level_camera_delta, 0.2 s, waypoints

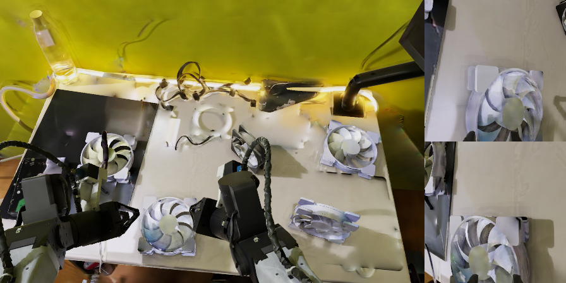R -27 678 244, -53 71 47, 79 61 -3, 26. L -169 678 237, 53 71 46, 80 -60 1, 27. Camera 754, 0 85 52, 100 0 0

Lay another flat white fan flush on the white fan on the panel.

R501491492502497502501 L503491501501501497499
